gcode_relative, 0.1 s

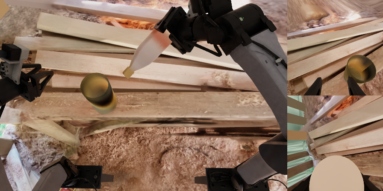R 388 -37 330, 53 52 -66, -24 -66 -71, 62. L 280 322 302, 79 -42 -45, -50 -87 -6, 45. Camera -8 -5 763, 41 6 -91, 2 -100 -5

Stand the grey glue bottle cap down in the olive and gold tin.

T1 G91 G1 X1.2 Y13.7 Z2.4 A-1.7 B-2.5 C0.5 S21.9
T2 G91 G1 X-7.4 Y7.0 Z4.7 A-0.5 B-0.9 C1.7 S46.2
